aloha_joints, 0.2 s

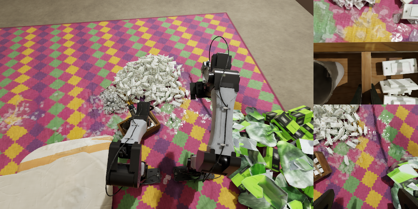R joints -14 77 98 -84 -5 -10, 272 -183 303, 47 -2 -88, -3 -100 0, 92. L joints -10 74 36 -29 -16 -34, 270 134 46, 41 21 -89, 46 -89 0, 12. Camera -151 40 884, 55 -2 -84, -7 -100 -3
[-0.176, 1.291, 0.621, -0.511, -0.279, -0.593, 0.13, -0.238, 1.337, 1.711, -1.465, -0.094, -0.183, 1.00]

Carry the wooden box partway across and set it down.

[-0.177, 1.296, 0.608, -0.507, -0.287, -0.598, 0.00, -0.238, 1.337, 1.711, -1.465, -0.094, -0.183, 1.00]
